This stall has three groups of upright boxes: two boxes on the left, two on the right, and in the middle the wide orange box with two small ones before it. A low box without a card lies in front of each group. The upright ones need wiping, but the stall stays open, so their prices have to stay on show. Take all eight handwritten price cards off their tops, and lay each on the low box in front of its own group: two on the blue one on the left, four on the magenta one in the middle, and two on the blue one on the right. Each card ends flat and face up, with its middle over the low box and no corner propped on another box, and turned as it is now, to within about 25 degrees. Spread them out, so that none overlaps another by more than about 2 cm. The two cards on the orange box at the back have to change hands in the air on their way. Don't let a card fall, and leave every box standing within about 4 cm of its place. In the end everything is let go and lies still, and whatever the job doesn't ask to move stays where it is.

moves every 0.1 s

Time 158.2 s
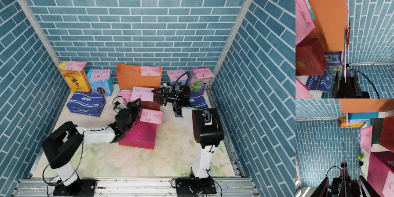C551 R506661391403499525499600497049 L490662381534502594501400501001

hold
hold
R500500499501500500460
R500500499501500500460
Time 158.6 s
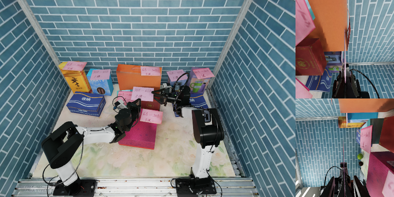C551 R506661391403500525499600497020 L490662381534502594501400501001

R500500499501500500470
R500500499500500500490
hold
hold
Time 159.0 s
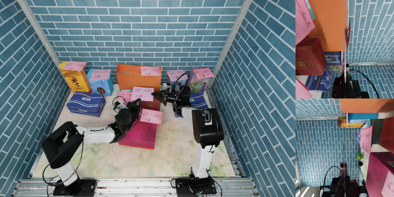C551 R506661391403500525499600498001 L490661381534502594501400501001

hold
L500500500500500500520
L500500499500500500520
L496500490500500500525
L493500480500500500512
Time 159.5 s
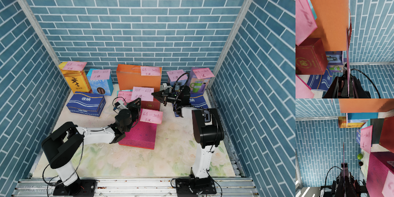C551 R506662390403500525499600497001 L490664380534503594503400503028

L485498468500501500523
L477488461502501498517
R502498502 L457492478501504498511
R502498501 L441494499501507497500
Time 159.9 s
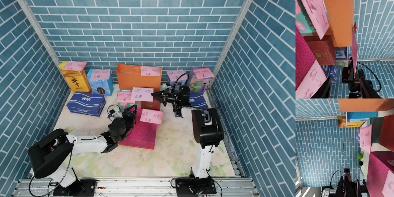C551 R506662390403500525499600496001 L481668370537507593506400506049

R504501486 L430500517501511497500
R507505472501501498499 L431503521501515497500
R510508449501502497499 L446502515501520497500
R513504436504502496499 L457498510502523497500
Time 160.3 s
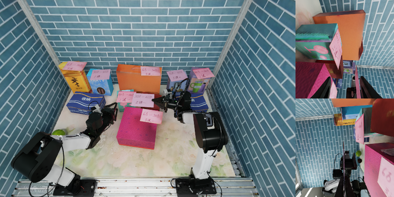C551 R508666379403503526500600492001 L452675379539513591505401512050

R516505426505503495499 L471492505504523497500
R518509425505503495499 L480492502505522498500
R517518426504503494499 L496493497505518499500
R516525430503503494499 L506491495505513499500
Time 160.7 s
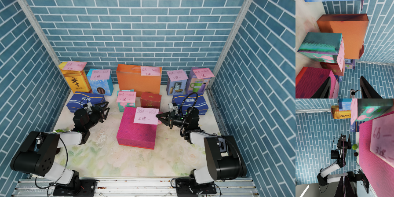C551 R513669353405506529505600495001 L442677381551514585504401514050

R512538450502502495499 L510485496506509500500
R508549469501502496499 L507484498507506500500
R504547489 L505485500506504500500
R502534497503500499499 L503485501506503500500
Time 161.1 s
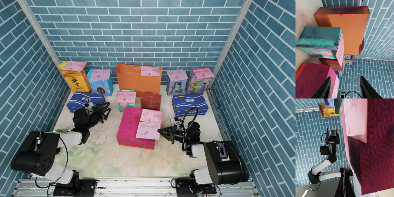C551 R515685342406512531508599487001 L444676380556513582504401513050

R501510501509500500499 L501486502506501500500
R501497502510499500500 L500487502505501500500
R501496499507499500500 L500490502504500500500
R501497499505499500500 L500493502
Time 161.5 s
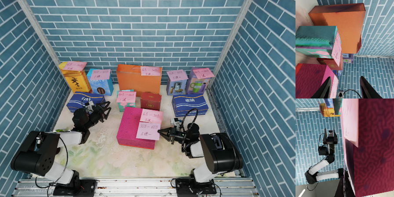C551 R515687343406510532508599493001 L445674380557510581504400509050

R500498499504499500500 L500495501
L499498501
hold
R501502498
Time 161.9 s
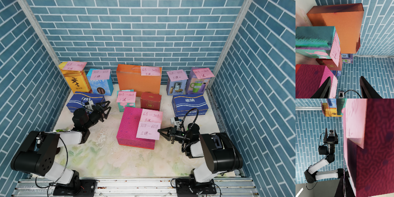C551 R515686343406509532508600496001 L445674380557509582504400508050

R500502498
R500502498
R499501498
R499500498
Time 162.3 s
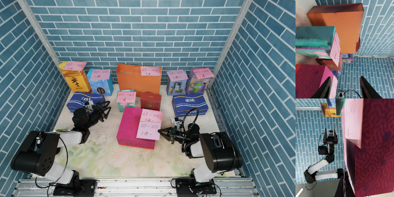C551 R516686343406510532509600496001 L445674380557509582504400508050

hold
hold
hold
hold
hold
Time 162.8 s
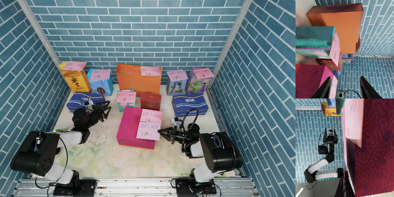C551 R515686343406509532508600496001 L445673380557509582504400508050

R500501500500500500516 L506512509
R500503500500500500516 L513525519501500500500
R500506500500500500530 L521530531
R500508500500500500519 L526530537
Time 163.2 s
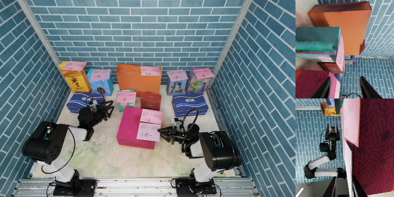C551 R516688343406510531509600495029 L449680387558510581505401509050

R500508500500500500525 L523512533
R500507501501500500516 L518500529503499500500
R510504498502500500508 L509501517
R520501495 L504509508
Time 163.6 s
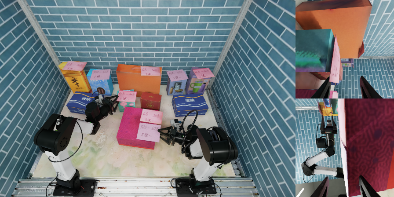C551 R517690342406510532509599494049 L454677396557505582504400503050

R529492491 L501517502496499501500
R530484488 L501519500496499501500
R518466488 L501519500496500501500
R506456491496497501500 L502518500496500501500
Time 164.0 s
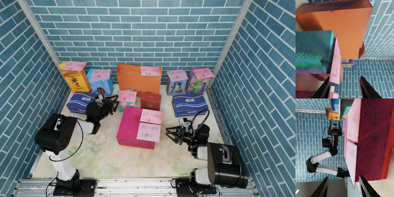C551 R526681341407508536510599503049 L454679396557506582504400504050

R490455515493506503500 L502515499497500501500
R483463537490517504500 L501508499
R477474560487528506500 L500504499
R480471579491539506500 L499502499
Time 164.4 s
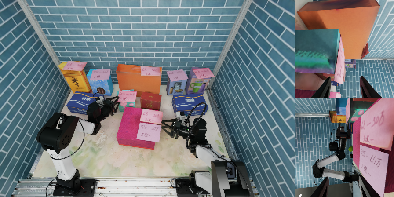C551 R518671348410509542508600496049 L455681396557507582505400506050

R483464590497546506500 L499502499
R487462594500550507500 L499502499
R491462594501552507500 L499502499
R494461593501553507500 L499502499
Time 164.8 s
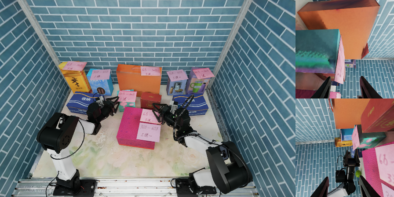C551 R507663372431508572503600492049 L455681396557507582505400506050

R496461591501553507500
R497464588500553507500
R499471580499550506500
R501477572498547505500
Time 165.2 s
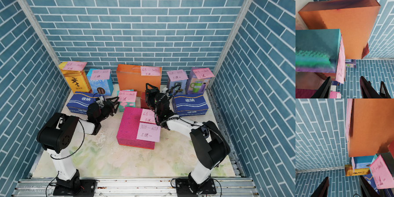C551 R498650398466502594494600496049 L455682396557508582505400506050

R505484558497540504500
R507488546496534503500
R510497526496524501500
R510503512496516500500
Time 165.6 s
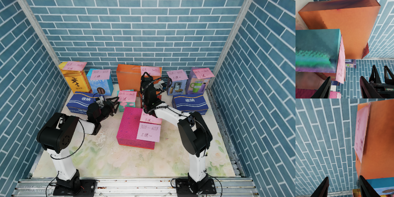C551 R497645412493501600490599498049 L455682396557508582505400506050

R509508503496510499500
R505506502497506500500
R502503502498504500500
R501502502499503501500
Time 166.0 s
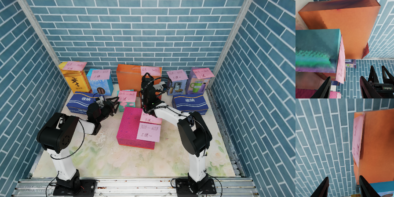C551 R499646412498504600491599496049 L455682396557508582505400506050

hold
hold
hold
hold
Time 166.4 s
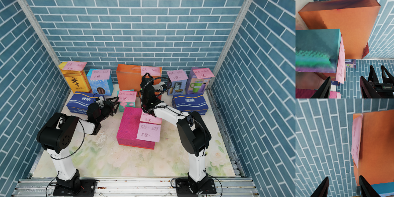C551 R499647413500504600490599496049 L455682396557508582505400506050

hold
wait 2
R499514510 L504501503499500500500
R498528520500500501500 L507501505498500499500
R498529535 L506501506
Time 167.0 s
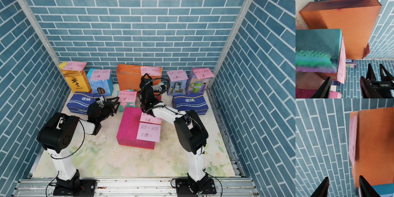C551 R498652416501506600490599494049 L455682396557508582505400507050

R500521543 L505499506
R503500542503499502500 L503497505
R504488535504499503500 L502497505
R501489520502498502500 L502497504
